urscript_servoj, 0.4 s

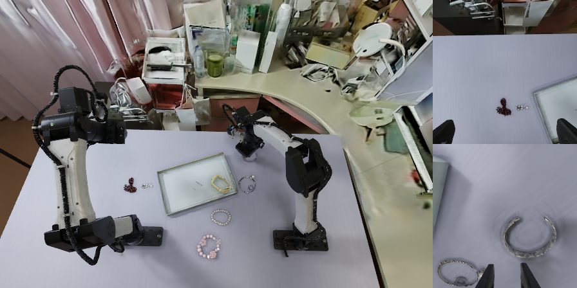R joints 30 119 93 -65 0 -18, 340 -117 63, -2 -1 -100, 73 -68 -1, 25. L joints 13 77 97 -83 5 12, 276 361 313, 47 2 -88, 1 -100 -2, 94. Camera -107 14 967, 48 0 -88, 3 -100 1
servoj([0.5188, 2.0787, 1.6218, -1.1274, -0.0017, -0.3070]) # right
rq_move(187) # right
servoj([0.2316, 1.3365, 1.6931, -1.4452, 0.0870, 0.2142]) # left
rq_move(0) # left

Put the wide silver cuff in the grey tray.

servoj([0.5276, 2.1035, 1.5513, -1.0302, -0.0016, -0.3160]) # right
rq_move(184) # right
